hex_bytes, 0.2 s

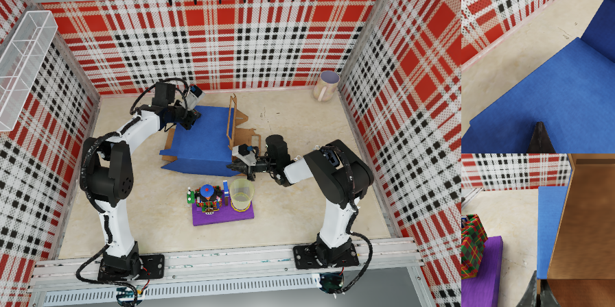R -4 783 419, -96 26 8, 8 0 100, 2. L -123 734 611, 55 65 51, 68 0 -73, 0. Camera 874, 0 86 52, 100 0 0

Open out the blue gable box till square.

8037CF7F87F2806778FFF7DF8247D8800800800FFF
